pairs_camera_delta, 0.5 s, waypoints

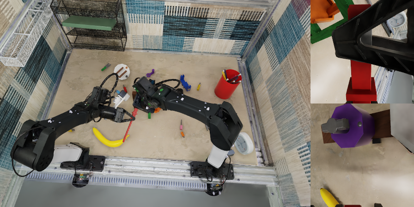R -80 8 913, -44 14 89, 85 39 36, 29. L -111 70 899, 89 26 38, 39 -1 -92, 14. Camera 946, 2 -49 -87

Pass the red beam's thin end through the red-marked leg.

R: position x=-1 y=-3 z=+0 rotation rx=+0.3 ry=+0.3 rz=+0.0 grip=-1 | L: position x=+1 y=-1 z=-2 rotation rx=+1.0 ry=+1.7 rz=+0.2 grip=-14
